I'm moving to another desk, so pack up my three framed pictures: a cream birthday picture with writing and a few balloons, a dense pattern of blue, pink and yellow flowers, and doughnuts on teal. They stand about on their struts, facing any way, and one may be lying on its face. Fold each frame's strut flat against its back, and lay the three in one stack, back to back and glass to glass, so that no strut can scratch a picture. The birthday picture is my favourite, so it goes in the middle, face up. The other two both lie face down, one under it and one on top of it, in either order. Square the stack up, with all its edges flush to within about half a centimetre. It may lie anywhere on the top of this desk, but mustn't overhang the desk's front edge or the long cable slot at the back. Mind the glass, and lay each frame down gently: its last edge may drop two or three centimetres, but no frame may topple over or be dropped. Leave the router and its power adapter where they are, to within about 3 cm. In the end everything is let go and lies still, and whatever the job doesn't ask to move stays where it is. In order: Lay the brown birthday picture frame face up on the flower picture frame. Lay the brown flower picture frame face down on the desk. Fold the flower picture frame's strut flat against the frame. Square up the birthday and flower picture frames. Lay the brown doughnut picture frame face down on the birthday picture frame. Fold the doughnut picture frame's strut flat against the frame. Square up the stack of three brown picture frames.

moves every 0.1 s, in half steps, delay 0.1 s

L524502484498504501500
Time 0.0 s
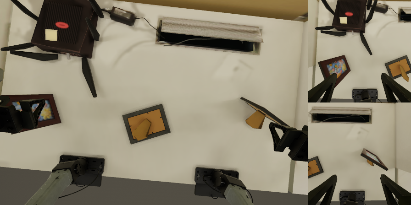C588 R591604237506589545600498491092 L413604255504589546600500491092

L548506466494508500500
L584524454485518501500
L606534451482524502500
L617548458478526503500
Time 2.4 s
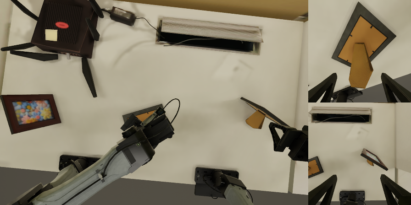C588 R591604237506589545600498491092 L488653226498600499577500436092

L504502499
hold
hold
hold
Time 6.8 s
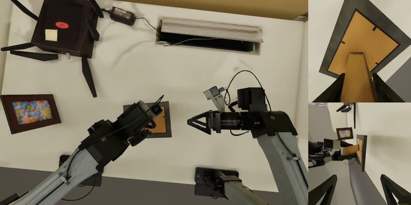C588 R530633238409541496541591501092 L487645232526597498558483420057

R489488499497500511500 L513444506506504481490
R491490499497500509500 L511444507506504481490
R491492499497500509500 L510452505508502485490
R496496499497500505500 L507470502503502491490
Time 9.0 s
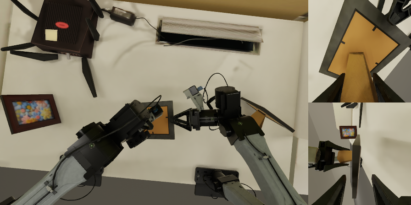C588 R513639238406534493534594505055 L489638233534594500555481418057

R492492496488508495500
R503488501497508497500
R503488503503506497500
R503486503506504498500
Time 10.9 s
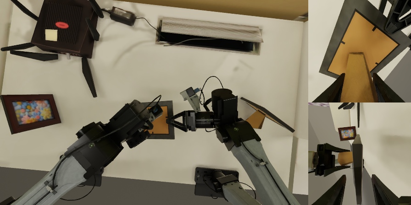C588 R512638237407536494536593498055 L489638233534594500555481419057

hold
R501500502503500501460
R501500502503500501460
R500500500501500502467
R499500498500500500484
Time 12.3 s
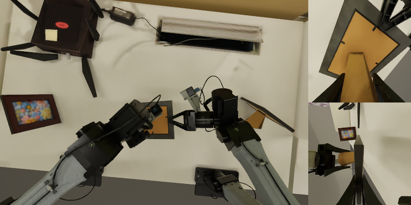C588 R512638238407536495536593499013 L489638233534594500555480419064

L500498500503500501527
hold
hold
hold
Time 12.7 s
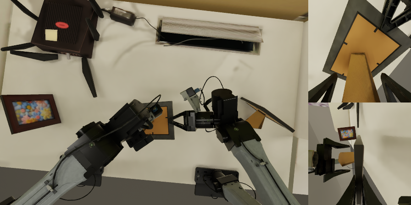C588 R512638237407537494537593498013 L489638234533594501555481419091

hold
hold
L489472497
L480444498
L472402505503498495500
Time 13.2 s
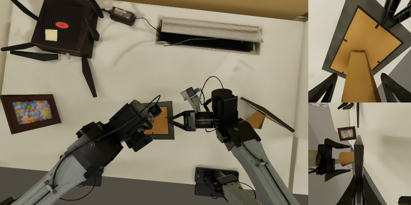C588 R512638237407536495537593498013 L486638231529596497556481419091

L472370518509498489500
L449368538513488483500
L435376551516480478500
L410396553513470481500
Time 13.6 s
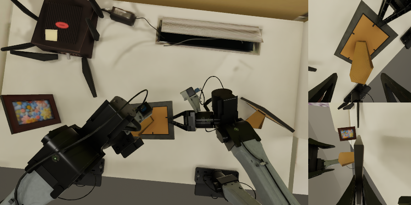C588 R512638237407536495537593498013 L477620236531595503562482424091

L397410544509466482500
R499484503511500490490 L383438534505464488500
R498470507520502479490 L376456528501462491500
R504454518541502459490 L373478523499462492500
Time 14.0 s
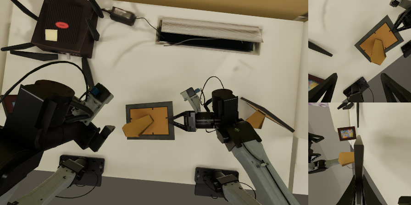C588 R512637237408539495540592499013 L455611243532594512579480443091

R507446529559504447490 L372492521502462493500
R519452540569504440490 L372504512501464496500
R532462546571504435490 L372516502497464497500
R542474552569504429490 L372518495497462499500
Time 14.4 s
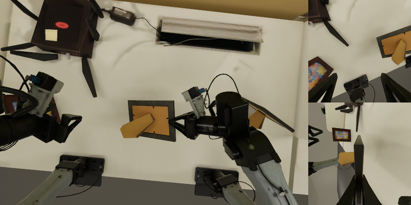C588 R513625239422562511563574526013 L428611247526594521594480471091

R549478553571504426490 L370518488500462500500
R556478555570504425490 L370510481503462501500
R562478555568504423490 L369506478505460503500
R566480554564502420490 L369502478508462504500
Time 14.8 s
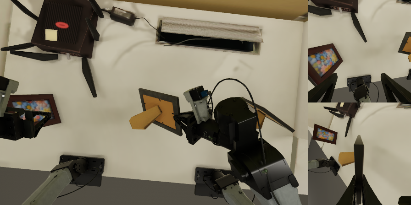C588 R517621244441576529578544544013 L407613245519595526598482496091

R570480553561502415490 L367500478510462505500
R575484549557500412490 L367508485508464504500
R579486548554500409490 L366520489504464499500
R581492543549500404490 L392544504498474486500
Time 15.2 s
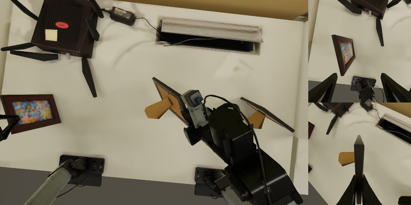C588 R523619248468582547583501555013 L384615240508595531596485522091

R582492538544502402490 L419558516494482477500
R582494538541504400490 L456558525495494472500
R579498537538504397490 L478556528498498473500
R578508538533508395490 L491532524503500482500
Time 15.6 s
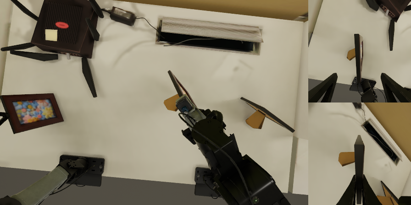C588 R530618250496578562572459556013 L374625241517595525591475532091

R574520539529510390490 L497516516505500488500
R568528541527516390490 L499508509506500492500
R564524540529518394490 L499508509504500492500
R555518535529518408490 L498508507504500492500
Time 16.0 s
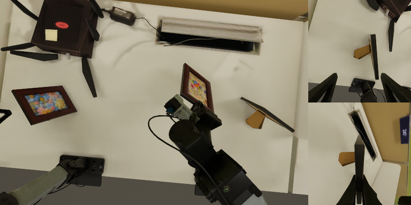C588 R535622255526565571547427549013 L374626242519595525591474532091

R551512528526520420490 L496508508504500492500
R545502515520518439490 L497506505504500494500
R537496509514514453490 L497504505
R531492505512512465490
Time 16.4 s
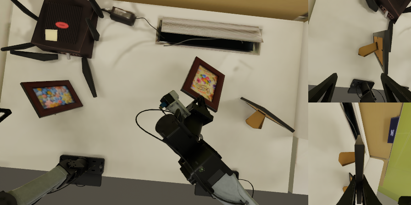C588 R538625258541553574531415543013 L373627243521594527590470532091

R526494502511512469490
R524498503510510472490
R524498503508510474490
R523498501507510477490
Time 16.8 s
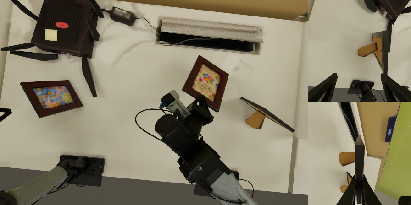C588 R539625259545549575527413541013 L373627243522594528590470531091

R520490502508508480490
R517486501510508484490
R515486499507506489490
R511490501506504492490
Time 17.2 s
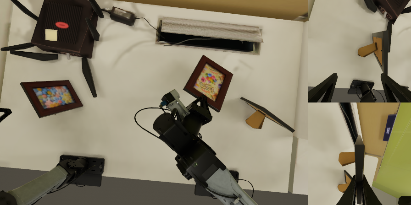C588 R540625259549545575523411539013 L373627243522594528590470531091

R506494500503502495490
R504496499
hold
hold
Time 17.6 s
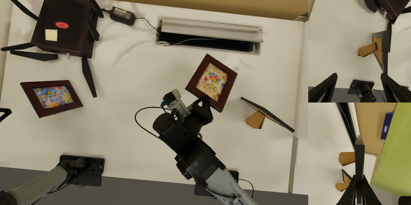C588 R541624259551542575521410537013 L373627243522594528590470531091

hold
hold
L508490498499498498489
L514480498501494497489
L527474506502492493494
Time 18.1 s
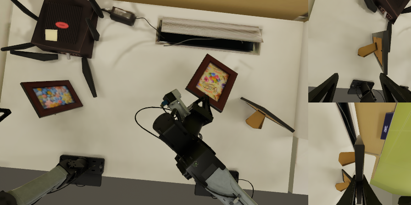C588 R541624259551543575521410537013 L373627243522594528590470531081

L538468515503490489500
L559466533500488487500
L580466552498488488500
L584482559494486487500
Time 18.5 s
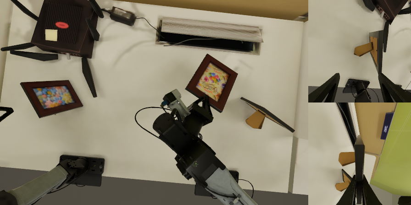C588 R541624259551543575521410537013 L382626248528593525587465535081

L577496557489482485500
L559506546489484485500
L545516540489486485500
L528510527492490490500
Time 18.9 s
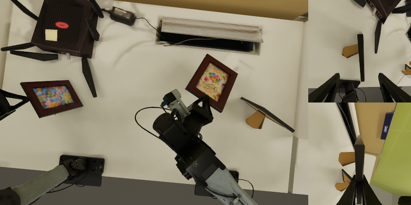C588 R541624259551543575521410537013 L391628254532592521583462541081

L520500515496492493500
L513494508499496496500
L511494507
L511494507
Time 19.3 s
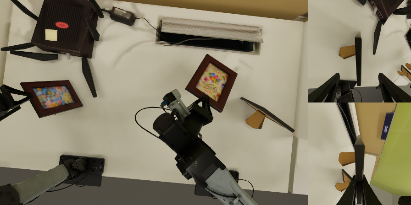C588 R541624259551543575521410538013 L392629255534592520581461544081

L511492507
L508494506
L504494505
L501494504
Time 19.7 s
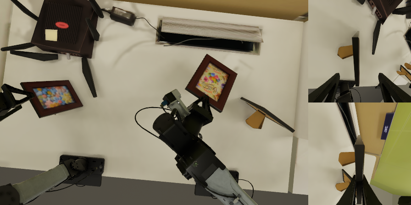C588 R541624259551543575521410538013 L393629255535592520580460545081

L501494502
L501494502
hold
hold
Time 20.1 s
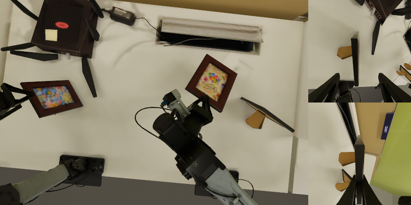C588 R541624259551543575521410538013 L393628256534592521580460544081

hold
hold
L504522501500500500469
L511544503499500498469
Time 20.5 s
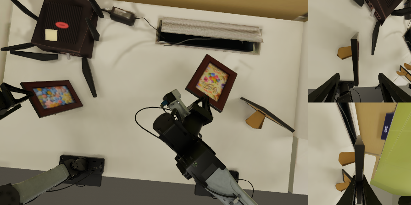C588 R541624259551543575521410538013 L393628256534592521580460544064

L515556499497500497486
L518554492
L512532492
L509516489
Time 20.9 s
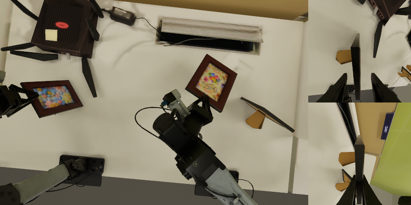C588 R541624259551543575521410538013 L394637257535592520580460544051

L505506490
L506506492
L506506492
L505506490
L506500492
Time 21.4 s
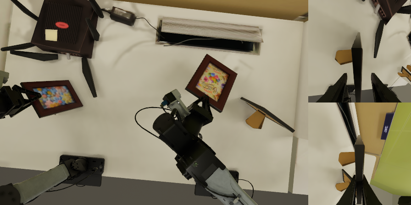C588 R541624259551543575521410538013 L394638257536591519580460545051

L503496495
L501494497
hold
hold
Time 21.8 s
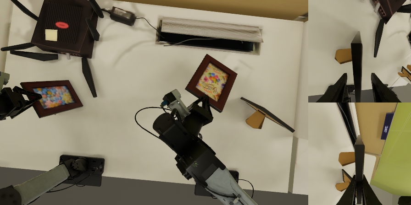C588 R541624259551543575521410538013 L395637256535591520580460545051

hold
hold
L500500500500500500460
L500500500500500500460
L500500500500500500471
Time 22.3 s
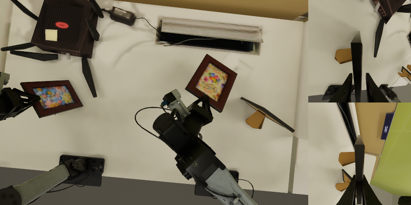C588 R541624259551543575521410538013 L395637256535591520580460545013

L500500500500500500487
L500500500500500500488
L500500500500500500488
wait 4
L516476491501504508490
L531452479501508516490
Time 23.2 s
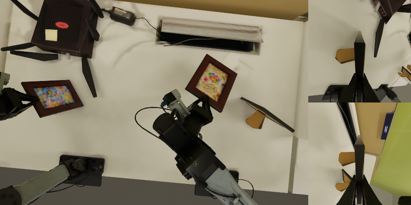C588 R541624259551543575521410538013 L395637256535592519580460544013

L555420455502516527490
L566398438504520537490
L566392432510526549490
L558392433517528558490
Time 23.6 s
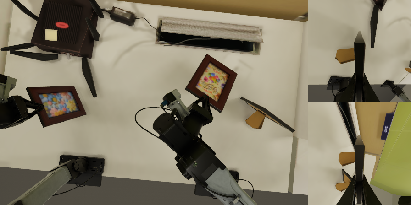C588 R541624259551543575521410538013 L409624247524596516591472531013

L549408438524532562490
L540422449532534565490
L534444462532538565490
L527460466530540566490
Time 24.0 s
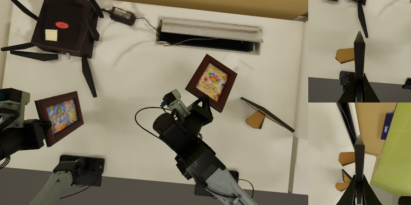C588 R541624259551543575521410538013 L426611235502596529600499496013

L521484474528542567490
L517504480524544568490
L516516491524544568490
L517518501526546567490
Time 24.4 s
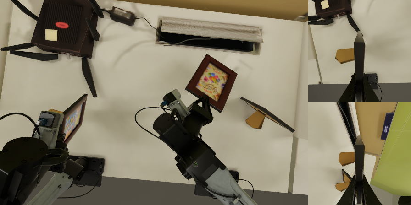C588 R541624259551543575521410538013 L436614228488591540588528462013

L520520504530546566490
L526518508532548565490
L531516511536548566490
L536518514538550565490
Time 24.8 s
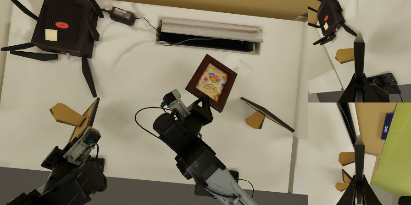C588 R541624259551543575521410538013 L442620224481583552563551442013

L540518512541550567490
L544516513543552566490
L553516514544552565490
L559516514546552565490
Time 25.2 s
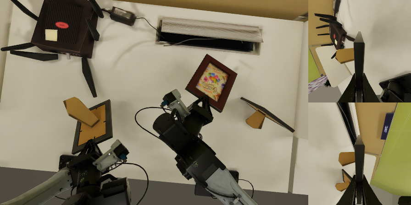C588 R541624259551543575521410538013 L450627221474569567523572434013

L582528520547544548490
L604540523548540531490
L613554530544528513490
L612560535541518503490
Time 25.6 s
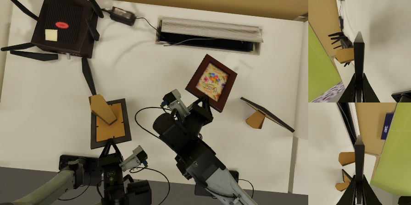C588 R541624259551543575521410538013 L466639221480556581501582443013

L596560544537508496490
L583558549534502495490
L550540543530502501490
L523526539525500506490
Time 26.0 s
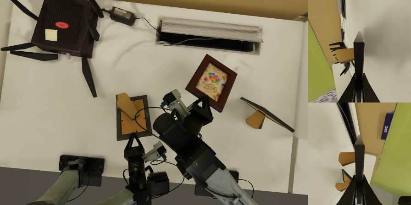C588 R541624259551543575521410538013 L481654225486551585508586450013

L508514531522502510490
L500520527520500510490
L497516522516500511490
L494512519512500511490
